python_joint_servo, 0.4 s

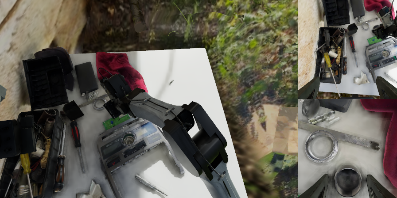R joints 33 135 98 -20 0 0, 481 79 16, 46 30 -84, 54 -84 0, 63. L joints 12 77 98 -83 6 12, 277 274 320, 48 0 -88, -2 -100 -1, 92. Camera 89 9 723, 48 -8 -87, -17 -99 0
right.servo_j([0.574, 2.352, 1.712, -0.349, -0.004, -0.005])
right.gripper.move(0.063)
left.servo_j([0.214, 1.342, 1.712, -1.452, 0.104, 0.214])
left.gripper.move(0.092)

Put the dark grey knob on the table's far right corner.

right.servo_j([0.573, 2.351, 1.717, -0.345, -0.004, -0.005])
right.gripper.move(0.060)
